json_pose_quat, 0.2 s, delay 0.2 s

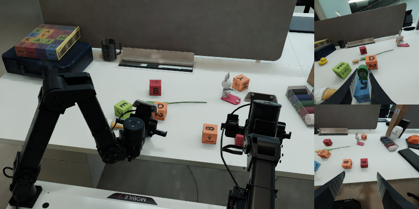R 213 -317 195, 88 -6 -47, -7 -100 -1, 75. L 329 11 91, 100 -4 -8, -5 -98 -18, 22. Camera -461 -166 762, 78 14 -61, 17 -98 0
{"right": {"position": [0.213, -0.317, 0.195], "rotation": [0.013, 0.856, -0.033, 0.516], "gripper": 0.075}, "left": {"position": [0.329, 0.011, 0.091], "rotation": [0.050, -0.729, 0.083, -0.678], "gripper": 0.022}}

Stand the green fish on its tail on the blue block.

{"right": {"gripper": 0.076}, "left": {"position": [0.330, 0.017, 0.073], "rotation": [0.025, -0.715, 0.010, -0.699], "gripper": 0.006}}
